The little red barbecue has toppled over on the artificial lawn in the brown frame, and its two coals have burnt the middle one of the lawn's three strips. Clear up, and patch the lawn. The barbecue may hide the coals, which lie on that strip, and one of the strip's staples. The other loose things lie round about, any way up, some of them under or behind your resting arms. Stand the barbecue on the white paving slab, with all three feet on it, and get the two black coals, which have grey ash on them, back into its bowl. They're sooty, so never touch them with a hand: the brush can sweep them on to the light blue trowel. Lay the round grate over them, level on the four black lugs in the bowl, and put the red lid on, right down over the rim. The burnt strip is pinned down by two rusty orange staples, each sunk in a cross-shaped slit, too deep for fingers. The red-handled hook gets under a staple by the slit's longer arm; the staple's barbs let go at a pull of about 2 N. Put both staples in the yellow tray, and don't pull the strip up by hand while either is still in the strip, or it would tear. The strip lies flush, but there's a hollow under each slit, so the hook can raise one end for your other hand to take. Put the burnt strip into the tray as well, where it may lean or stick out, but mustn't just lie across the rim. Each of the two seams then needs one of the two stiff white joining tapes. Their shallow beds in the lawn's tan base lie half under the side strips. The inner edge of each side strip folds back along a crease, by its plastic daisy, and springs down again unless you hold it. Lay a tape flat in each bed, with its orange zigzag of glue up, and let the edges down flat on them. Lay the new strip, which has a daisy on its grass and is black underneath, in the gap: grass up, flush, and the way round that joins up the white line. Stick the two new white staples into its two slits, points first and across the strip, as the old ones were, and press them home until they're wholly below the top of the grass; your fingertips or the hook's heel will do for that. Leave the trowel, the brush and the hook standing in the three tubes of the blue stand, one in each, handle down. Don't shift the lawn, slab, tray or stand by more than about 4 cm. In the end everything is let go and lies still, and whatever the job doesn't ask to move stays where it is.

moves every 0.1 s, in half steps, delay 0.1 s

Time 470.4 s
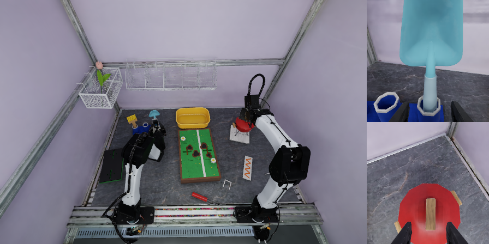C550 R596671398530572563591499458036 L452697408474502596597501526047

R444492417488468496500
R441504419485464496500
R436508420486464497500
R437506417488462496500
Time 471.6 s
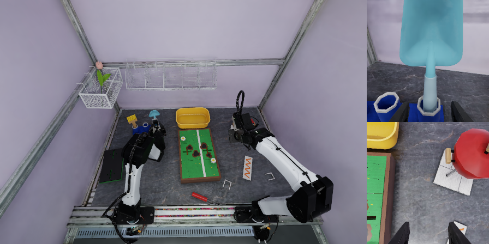C550 R569674366504580560599490507042 L452697408474502596597501526047

R443520416485464496500
R443524413483464497500
R447526411483464497500
R448524412484464498500
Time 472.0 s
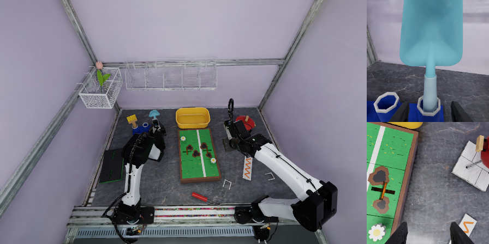C550 R559678355495583555596489526045 L452697408474502596597501526047

R448526412486464497505
R449526414486466497505
R449528414485466496500
R452528414483466497500
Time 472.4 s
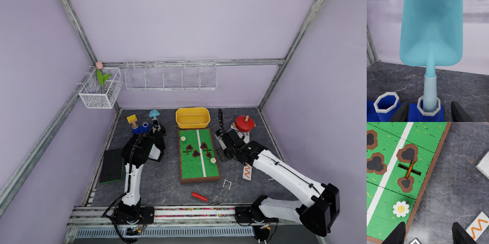C550 R550682344487586549589488544050 L452697408474502596597501526047

R453530413484468498500
R453530413484468498500
R472520434487478499500
R472520437487478499500
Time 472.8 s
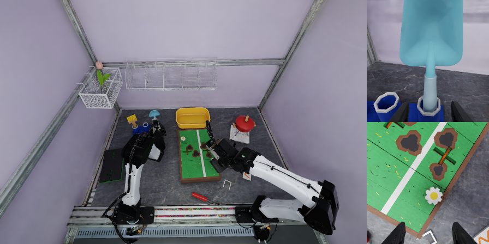C550 R541687332482589541579489560050 L452697408474502596597501526047

R468524435487478499500
R458534420485472496500
R470526438486478497500
R470530441486480497500
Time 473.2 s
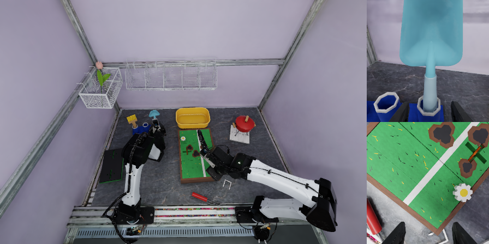C550 R534690324478591535570490571050 L452697408474502596597501526047

R466532439486478497500
R456538428486474497500
R451542424483472497500
R455540429484474498500
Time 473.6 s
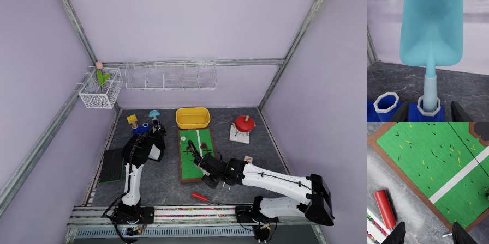C550 R528695315476593527560492579050 L452697408474502596597501526047

R464532440487478499500
R471528447487482499500
R476524454489484498500
R479522459489486498500
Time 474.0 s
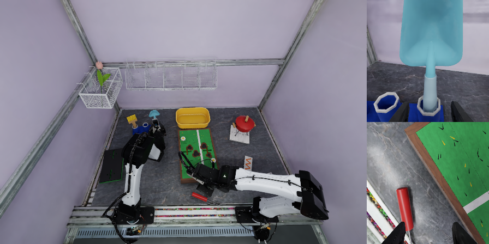C550 R521700307474594521550495586050 L452697408474502596597501526047

R485518464490488500500
R489514469490490500500
R493512471492492498500
R494514470493490497500
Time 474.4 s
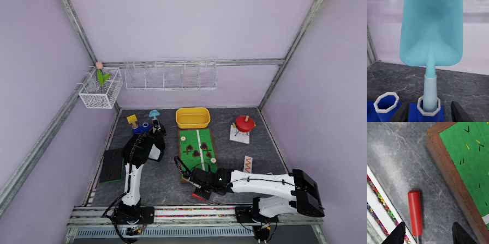C550 R518703304473595517546497589050 L452697408474502596597501526047

R495512472493490497500
R498510475492492498500
R500512476492494496500
R500512476492492496500
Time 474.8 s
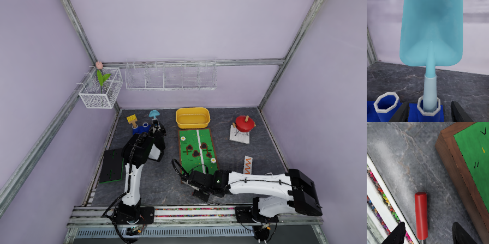C550 R516704302473595516543497590050 L452697408474502596597501526047

R501510477493494497500
R505506482493496497500
R506504484494496499500
R509504484493496497500
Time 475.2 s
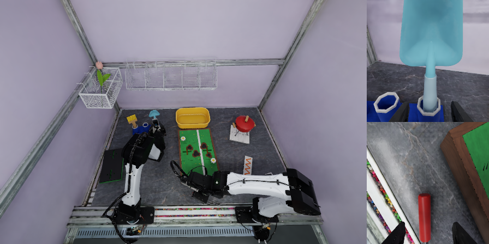C550 R515705301473595515542498591050 L452697408474502596597501526047

R509504484493496497500
R509504484493496497500
R509504484495496496500
R510504486495496496500
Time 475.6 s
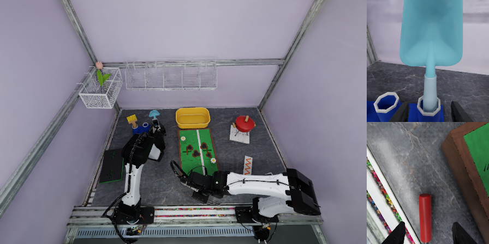C550 R515705301473595514541498591050 L452697408474502596597501526047

R510504486495496496500
R510504486495498496500
R510504486495498496500
R510504486495496496500
R510504486495496496500
R505516487495496496500
R502526489495496496500
R497544492495496496500
R496550493495496496500
R496538493494496499500
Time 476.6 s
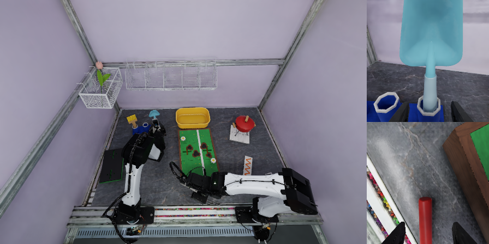C550 R515709301474595514541498591050 L452697408474502596597501526047

R494530495496496501500
R494522495
R496522493
R500522493496496498500
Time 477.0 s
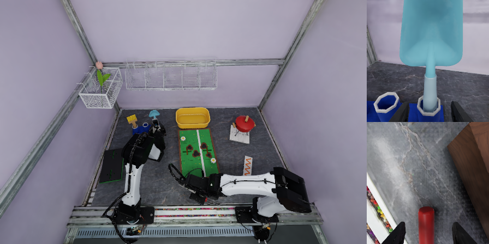C550 R513714301473595514541498591050 L452697408474502596597501526047

R502522492496496498500
R502522492496496498500
R504520492495496496500
R504518492495496496500
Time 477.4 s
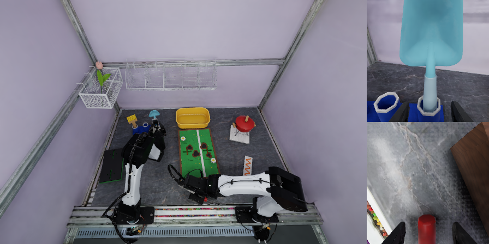C550 R512717302473595514541498591050 L452697408474502596597501526047

R506516491493498497500
R508512490493498497500
R510510490493498497500
R510508490495498496500
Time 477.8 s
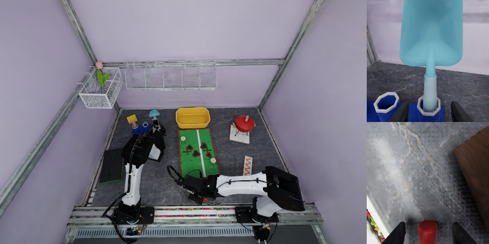C550 R511718302473595514540498592050 L452697408474502596597501526047

R510508490495498496500
R512508489495498496500
R512508489495498496500
R513508491494498495500
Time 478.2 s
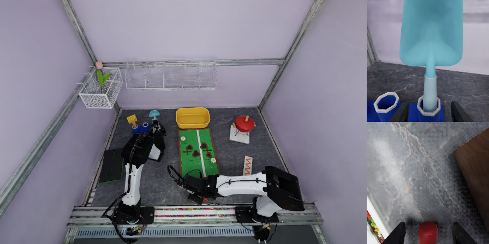C550 R511718302472595514540498592050 L452697408474502596597501526047

R512506489494498495500
R512506489495498496500
R512504489495498496500
R512504489495498496500
R512504489495498496500
R512504489495498496500
R512504489495498496500
R510504490495498496500
R509502492
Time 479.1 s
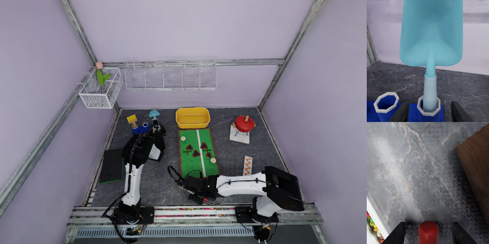C550 R511719301473595513540499592050 L452697408474502596597501526047

R507500496
R507500496
R506500498
R506500498
R506500498
R506500498
R506500498
R506500498
R506500498
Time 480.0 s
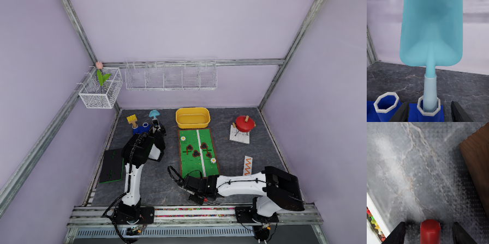C550 R512719301473596512540500592050 L452697408474502596597501526047

R504498499
hold
hold
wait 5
R502500499500500500460
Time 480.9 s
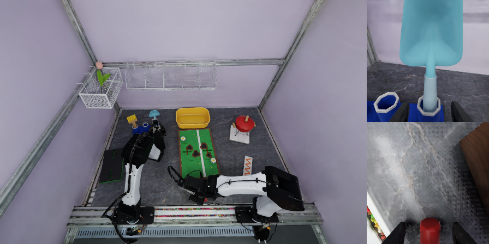C550 R512719300474596511539500592050 L452697408474502596597501526047

R500498500500500500460
R497500499500500500469
R497500502501500502481
R497498502501500502481
